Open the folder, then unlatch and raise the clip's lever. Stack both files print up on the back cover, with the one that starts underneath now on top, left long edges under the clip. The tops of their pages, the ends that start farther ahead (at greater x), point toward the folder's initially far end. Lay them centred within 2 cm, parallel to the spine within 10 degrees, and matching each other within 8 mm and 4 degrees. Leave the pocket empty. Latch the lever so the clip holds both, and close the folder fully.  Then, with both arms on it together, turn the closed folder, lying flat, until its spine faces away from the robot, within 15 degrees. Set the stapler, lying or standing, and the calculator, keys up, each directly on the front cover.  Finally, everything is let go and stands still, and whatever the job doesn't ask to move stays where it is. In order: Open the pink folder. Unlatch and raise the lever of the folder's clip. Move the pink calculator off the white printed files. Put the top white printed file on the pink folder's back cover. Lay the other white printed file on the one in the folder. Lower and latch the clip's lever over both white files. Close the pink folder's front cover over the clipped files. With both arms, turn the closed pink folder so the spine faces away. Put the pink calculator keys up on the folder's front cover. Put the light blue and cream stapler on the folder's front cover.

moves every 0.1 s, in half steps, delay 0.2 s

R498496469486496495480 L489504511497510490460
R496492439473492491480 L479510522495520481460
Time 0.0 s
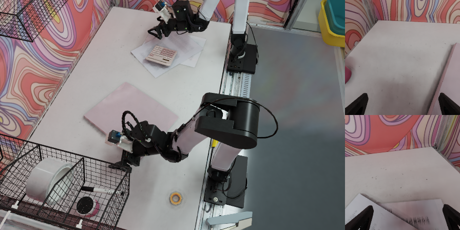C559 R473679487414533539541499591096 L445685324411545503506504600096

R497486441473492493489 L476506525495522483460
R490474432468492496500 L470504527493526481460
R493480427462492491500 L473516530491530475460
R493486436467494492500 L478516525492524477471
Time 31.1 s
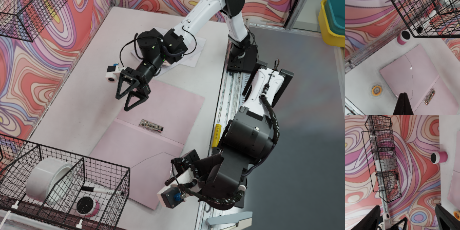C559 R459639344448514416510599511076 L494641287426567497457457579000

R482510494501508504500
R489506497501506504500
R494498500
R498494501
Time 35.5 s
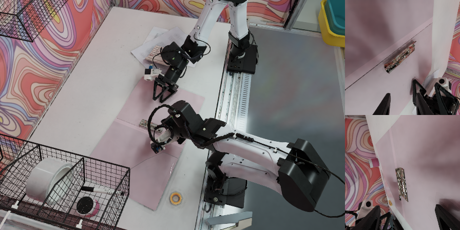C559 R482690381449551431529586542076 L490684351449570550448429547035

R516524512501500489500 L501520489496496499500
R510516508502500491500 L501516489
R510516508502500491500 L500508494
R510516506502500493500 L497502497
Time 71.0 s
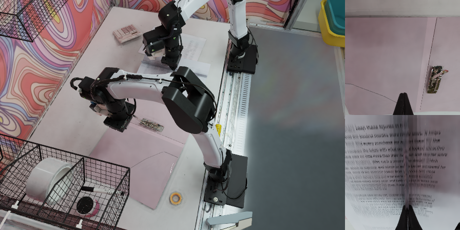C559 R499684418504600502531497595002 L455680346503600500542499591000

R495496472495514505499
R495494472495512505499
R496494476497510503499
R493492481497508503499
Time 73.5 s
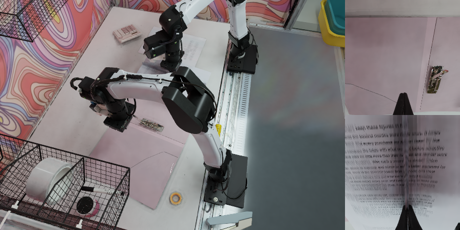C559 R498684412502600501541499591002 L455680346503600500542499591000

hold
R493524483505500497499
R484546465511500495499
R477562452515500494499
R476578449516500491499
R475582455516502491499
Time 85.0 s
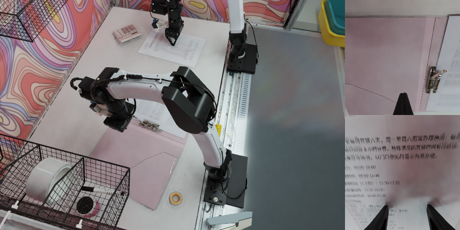C559 R500701481501600499534500594053 L455680346503600499542499591000

R508506498
R508506498
R508506498499500496495
R508506498499500496495
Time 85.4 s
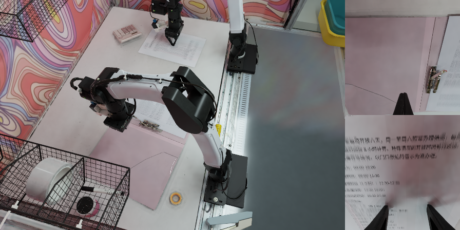C559 R500701481502600499534500594053 L455680346503600499542499591000

R508506498499500496494
R508506498499500496494
R508506498499500496494
R508506498499500496494
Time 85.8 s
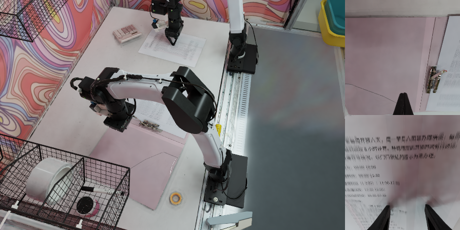C559 R500701481502600499534501594047 L455680346503600499542499591000

R506506500499500496494
R506506500499500496494
R506506500499500496494
R506506500499500498494
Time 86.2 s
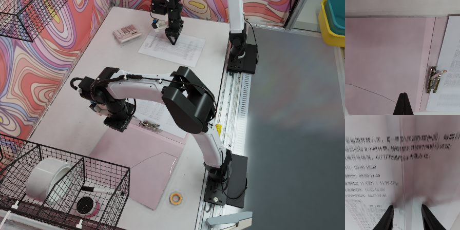C559 R500701481502600498534501594038 L455680346503600499542499591000

R506506500499500498494
R508506500499500498494
R506506500501500498494
R506506500501500498494
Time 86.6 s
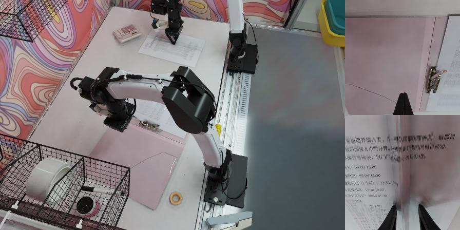C559 R500701481502600498534501594031 L455680346503600499542499591000

R508506500501500498494
R508506500501500498494
R509506502501500498494
R509506502501500498494
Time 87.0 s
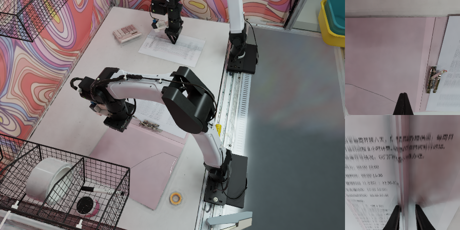C559 R500701480502600497534502594022 L455680346503600499542499591000

R509506502501500498494
R509506504503500497494
R509506504503500497495
R509506504503500497495
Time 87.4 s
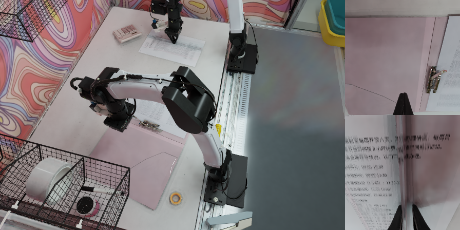C559 R500701480502600496534503594014 L455680346503600499542499591000

R510506506503500497495
R510506506503500497495
R510506506503500497495
R510508506
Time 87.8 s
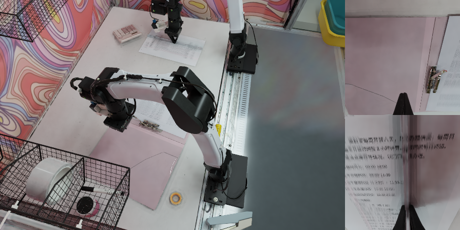C559 R500701480502600496534503594005 L455680346503600499542499591000

R510506506
R510506506
R510506506
R508506506505500497507
R510506506
R510506506
R510506506
R510506506
R510508506
R510506506
R508506506
R505486503501500498490
R500464500500500500498
R500422485
R498382476
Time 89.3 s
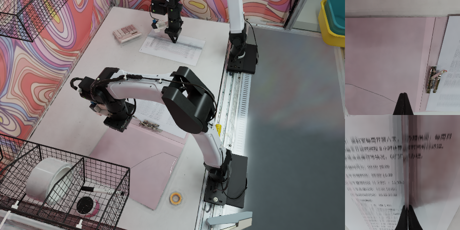C559 R500700480502600496534503594002 L455680346503600499542499591000

R491368442503504505499
R491368411505506509499
R499402395504508507499
R507434401503510503499
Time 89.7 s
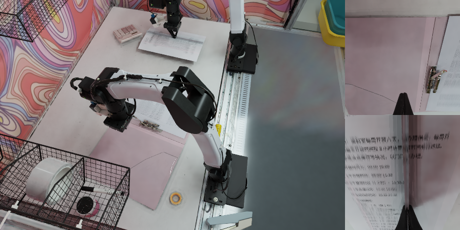C559 R499689475504600496532503595002 L455680346503600499542499591000

R505452412503514503499
R498458445504514507499
R489460445503514512499
R487462437504514514499
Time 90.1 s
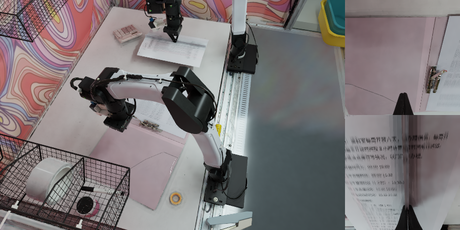C559 R501682459507600496531501595002 L455680346503600499542499591000

R485464421504514514499
R485466438504510514499
R484472440502512514499
R485480436502514514499
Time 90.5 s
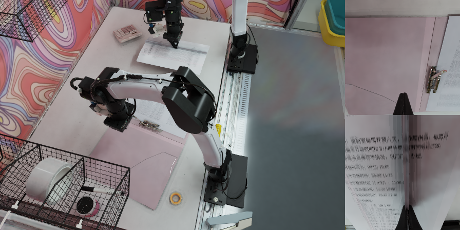C559 R501681447508600498533500595002 L455680346503600499542499591000

R483484420501514512499
R480484435501510512499
R477490436501512512499
R479496431501512512499
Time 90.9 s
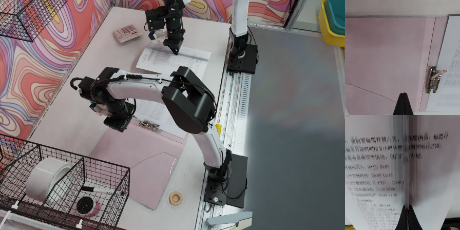C559 R501681437507600499534499594002 L455680346503600499542499591000

R479498421501512512499
R480496433499510513499
R477492446499512513499
R475490455499512513499
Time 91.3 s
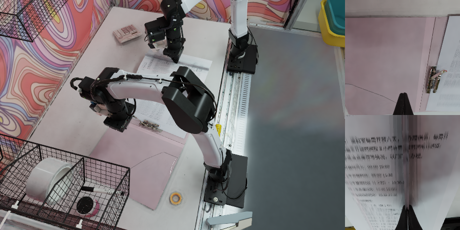C559 R501683426508600500535497594002 L455680346503600499542499591000

R475492455499510513499
R480492456499506513499
R482490463499506513499
R480488470499508513499
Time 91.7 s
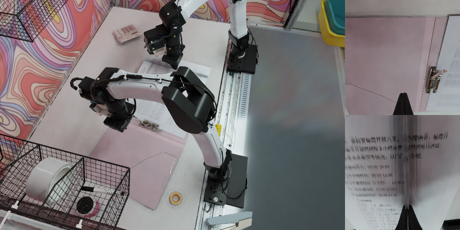C559 R500685420507600500538497593002 L455680346503600499542499591000

R478486471499506513499
R478486473499506513499
R480486472499506513499
R481486474499504513499
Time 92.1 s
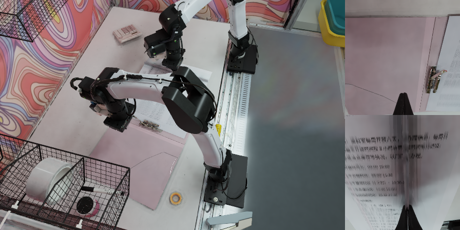C559 R500686416507600501539497592002 L455680346503600499542499591000

R480486480499504513499
R479484485497504513499
R480482489497504513499
R481482491499504511499
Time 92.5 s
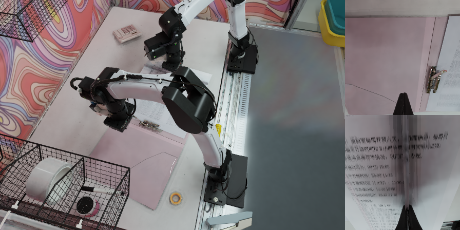C559 R500686413507600501539497592002 L455680346503600499542499591000

R483482490499504511499
R483482490499504511499
R486484493498502509499
R490488494498502507499
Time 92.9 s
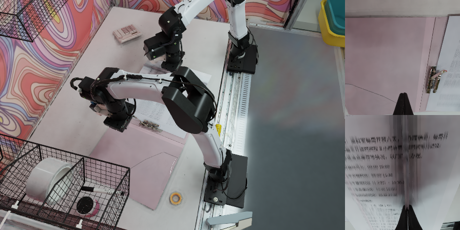C559 R500686413506600500540497592002 L455680346503600499542499591000

R493490498500500506499
R495490497
R498490499
R498492499
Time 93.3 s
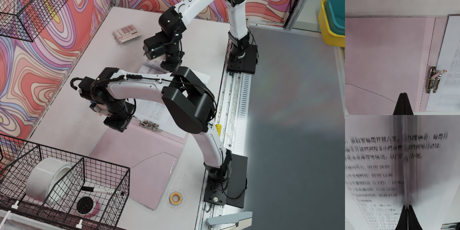C559 R499686413504600501541498591002 L455680346503600499542499591000

R498492501
R500492500
R500494500
R500496500
hold
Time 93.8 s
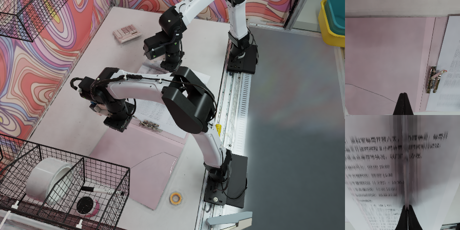C559 R498685412502600501541498591002 L455680346503600499542499591000

hold
hold
R493524481505500497499
R484544463511500493499
R479560452514500492499
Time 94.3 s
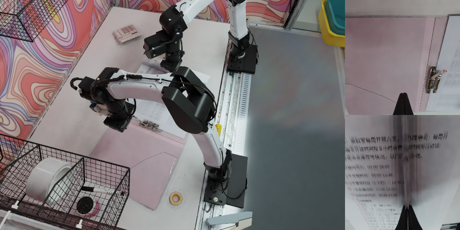C559 R498684412501600501541499591002 L455680346503600499542499591000

R482578449515502488499
R486582454513504488499
R482566455510504491499
R482554457509504494499
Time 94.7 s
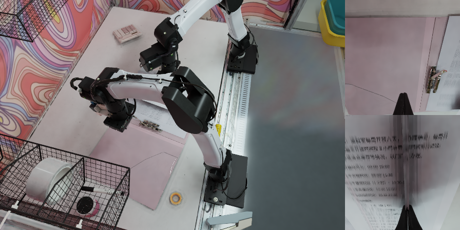C559 R494690403502600504539496592002 L455680346503600499542499591000

R486540462507504494499
R492532469507504494499
R497528474508504492499
R500528477508504490499
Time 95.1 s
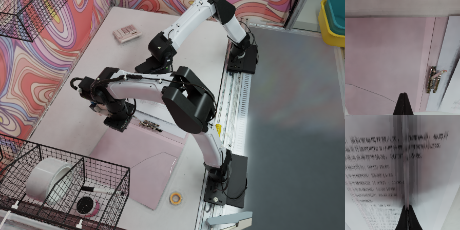C559 R489695395501600504539496592002 L455680346503600499542499591000

R505530488510502489499
R509530494510502489499
R512530497510502489499
R509530494508502490499
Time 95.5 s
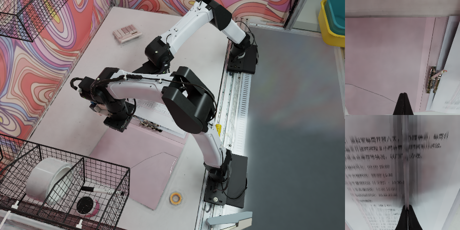C559 R486695389500600504540497592002 L455680346503600499542499591000

R509530494506502490499
R506532492504502491499
R506530492500502494499
R505530488498502494499
